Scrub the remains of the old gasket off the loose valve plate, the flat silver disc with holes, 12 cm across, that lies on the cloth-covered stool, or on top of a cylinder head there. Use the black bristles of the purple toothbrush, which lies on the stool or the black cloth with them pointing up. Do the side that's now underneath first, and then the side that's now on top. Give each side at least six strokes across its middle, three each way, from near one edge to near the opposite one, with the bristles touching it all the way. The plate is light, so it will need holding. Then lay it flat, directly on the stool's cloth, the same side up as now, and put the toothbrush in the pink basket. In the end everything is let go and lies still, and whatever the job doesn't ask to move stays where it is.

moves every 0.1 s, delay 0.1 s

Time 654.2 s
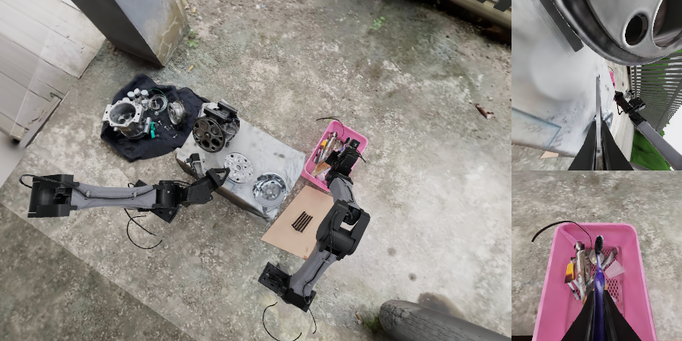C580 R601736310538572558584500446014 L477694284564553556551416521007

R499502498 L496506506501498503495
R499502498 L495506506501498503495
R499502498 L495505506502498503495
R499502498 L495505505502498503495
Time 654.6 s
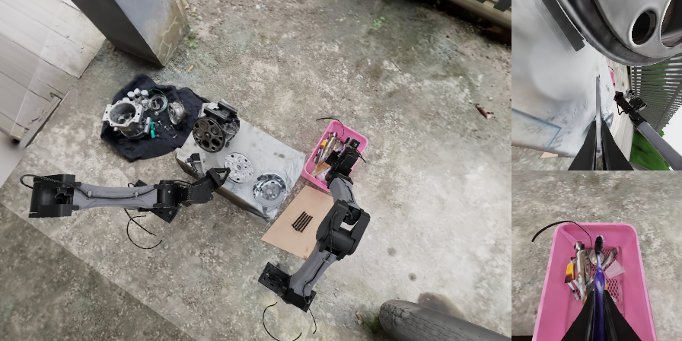C580 R601736310538572558584500446014 L477695284564553556550416522007

R499502498 L495505505502498503495
R499502499 L496505504502498503495
R499502499 L496503504502498502495
R499502498 L497501503
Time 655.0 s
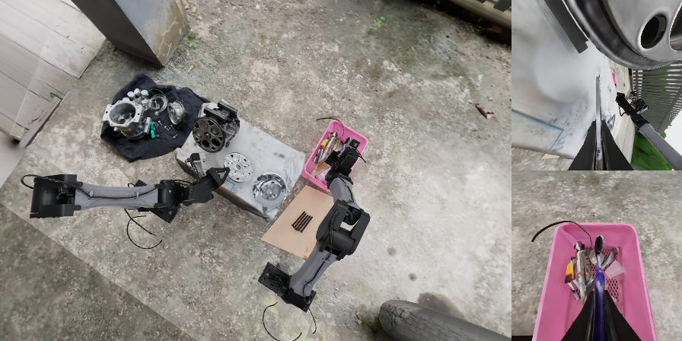C580 R601736310538572558584500446014 L477696285562554557552417522007

R499502498 L498499502
R499502498 L499498502
R499502499
R499502498
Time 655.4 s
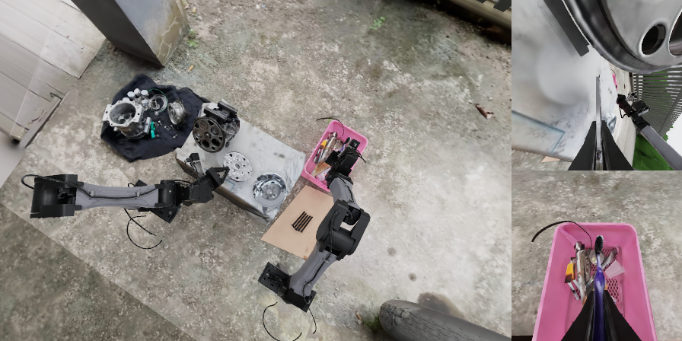C580 R601736310538572558584500446014 L476696286561554558552417522007

R499502498
R499502498
hold
hold
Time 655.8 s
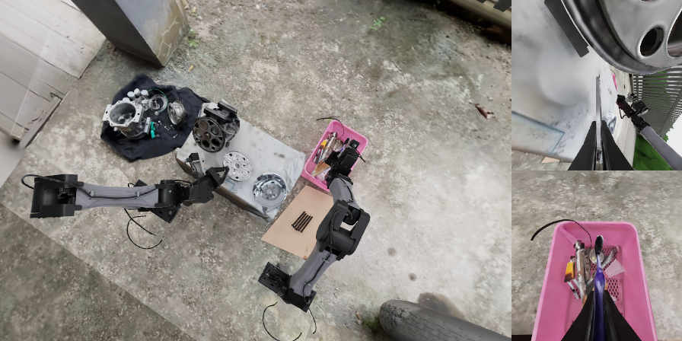C580 R601737309538572558584500446014 L476696286561554558552417522007

hold
R500515500 L501506499
R500530500 L501513499
R500538501 L500517499
R501541503 L500515499
R504533509504500498490 L502507499
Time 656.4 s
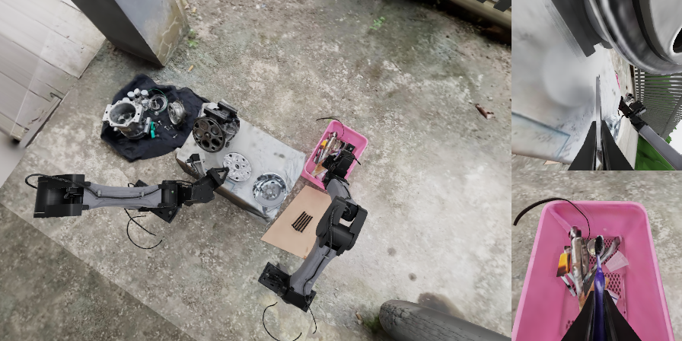C580 R599751305535577553584499446014 L475701286560555558554419522007

R507522515507500497490 L503502499500501497495
R509511519508500496490 L501504498
R507511514506500497490 L499507497
R504512509503500498490 L499510496500501500514
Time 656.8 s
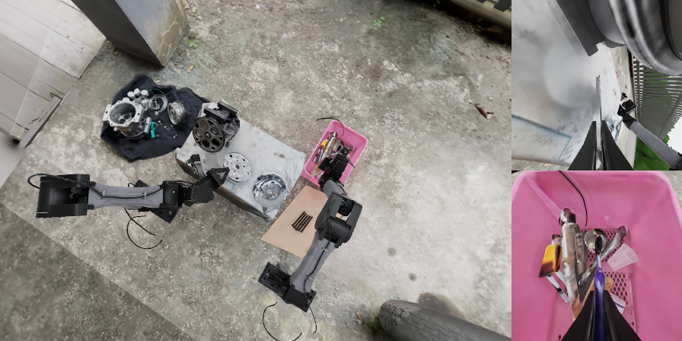C580 R600759308537573557584499446014 L475701286561554558552417522007

R502512505 L499512494500501500513
R500511502 L498517493499501500518
R499510500 L497519493499500500508
R499509499498500501523 L499519493499500499508
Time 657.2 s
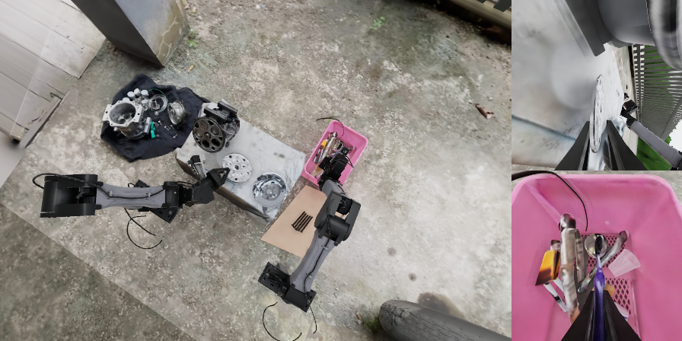C580 R601759309538571559584499446014 L474706285560554559554418521026

R499509499498500501523 L500517493499500497505
R499509499498500501518 L501513494498500496500
R500504502 L501509495498500496500
R500483503 L498503491498500496500
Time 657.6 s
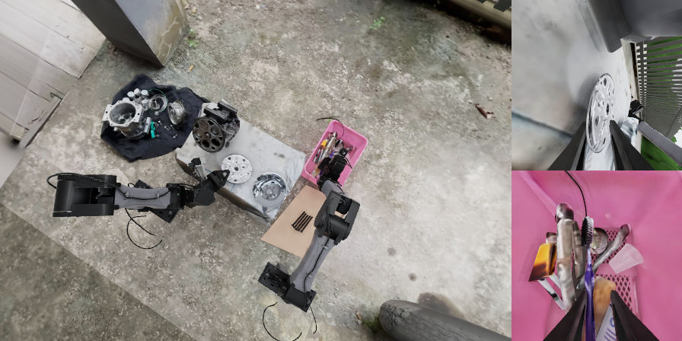C580 R600762308538573558584499446035 L473711285559555559555419520031

R499468501 L492502487498500497500
R499468501 L492502488
R498452500 L487499487498498498500
R499436502505500498500 L483498484498498498500
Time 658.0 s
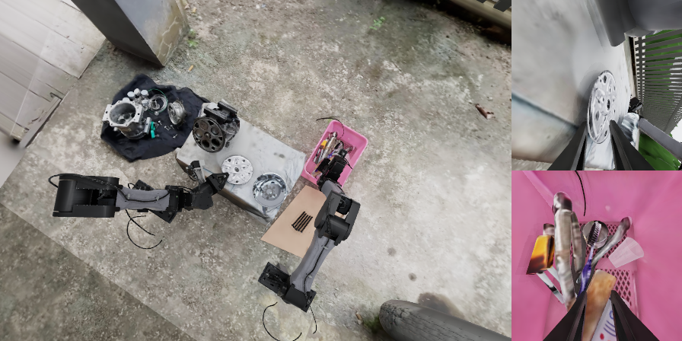C580 R599763306536576555584499446035 L473711282561553558553418520031

R499439503505500498500 L481501486
R498433502506500498500 L480496489502500505500
R495433497505500498500 L479490492505502509500
R490432489 L479476490510506513500
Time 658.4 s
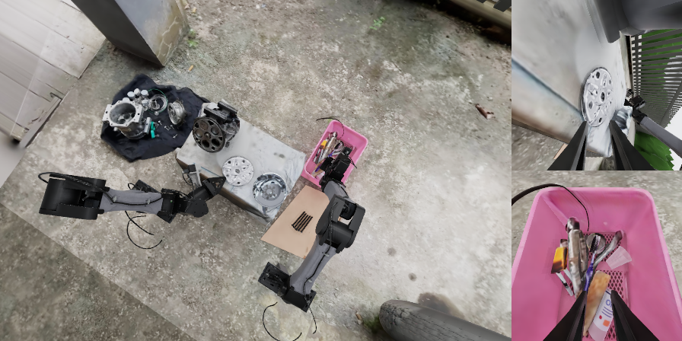C580 R598748304536575556584499446035 L469707276564551557551416518031

R490427490503500499500 L481467491513509517500
R490425491504500498500 L482459493517511522500
R489427489503500498500 L480458495520513526500
R491448491 L479477498516510524500
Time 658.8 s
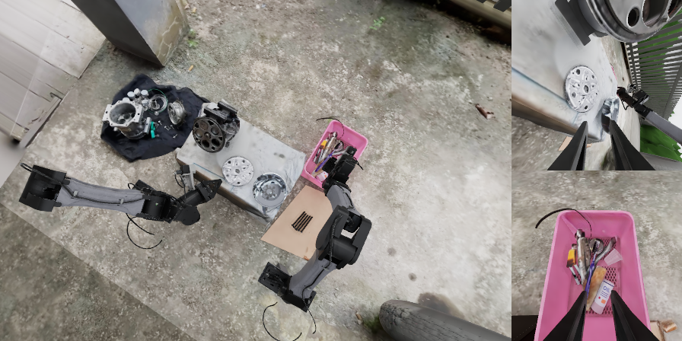C580 R595730301536574557585500447035 L468690273567548557557418503031

R495467494 L481496501512506520500
R497483495 L483510502507503516500
R497489494 L489509500505502511500
R498487496 L493505499503502507500
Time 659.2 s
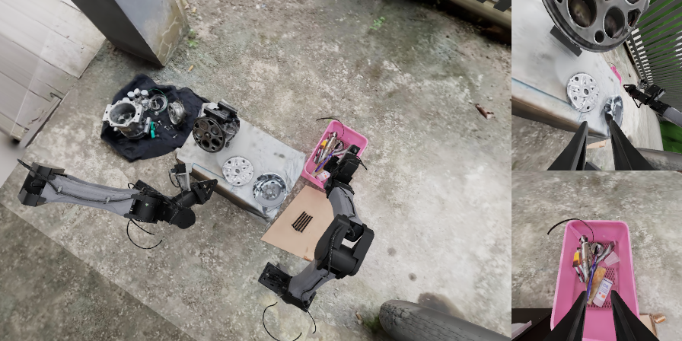C580 R594726300536574557585500447035 L464688273563552558567426495031

R499485497 L495503499502502505500
R500484499503501499500 L497502499501501504500
R501482503504501498500
R502487503503501499500 L500498499
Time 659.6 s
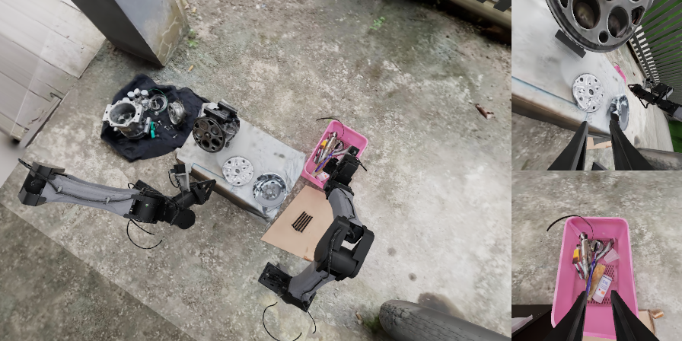C580 R594724298536574557585499447035 L463690273561553558570429492031

R501495502 L501498499
hold
hold
hold
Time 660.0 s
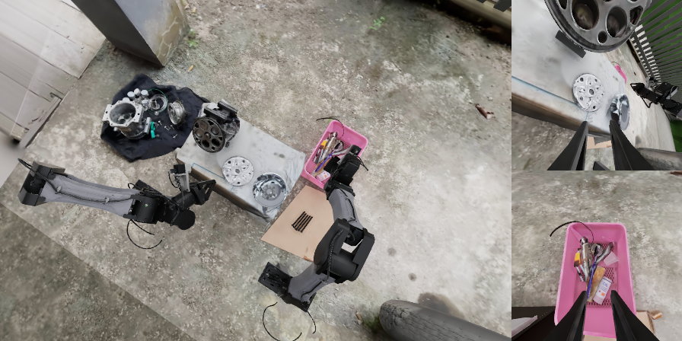C580 R594722299537573558584500446035 L463689273561554558570429492031

hold
hold
hold
hold
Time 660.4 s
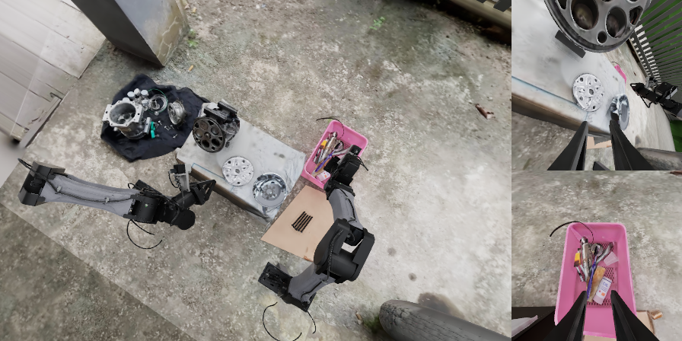C580 R594722299537573558584500446035 L463689273561554558570429492031

hold
hold
hold
hold
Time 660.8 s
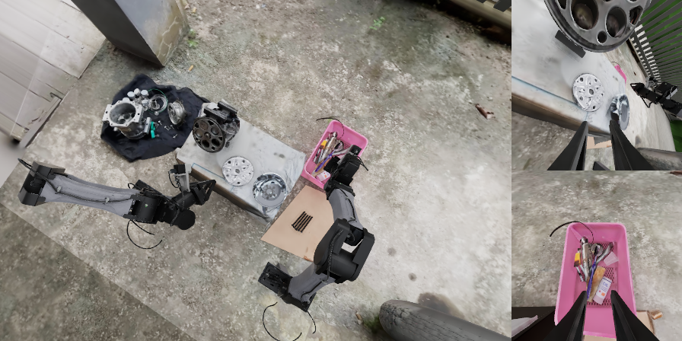C580 R594722299537573558584500446035 L463689273561554558570429492031

hold
hold
hold
hold
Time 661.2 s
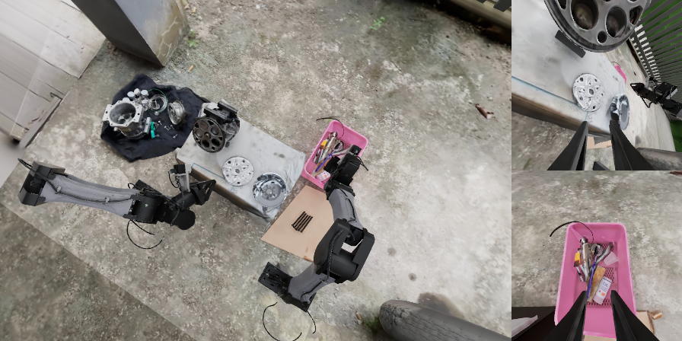C580 R594722299537573558584500446035 L463689273561554558570429492031

done
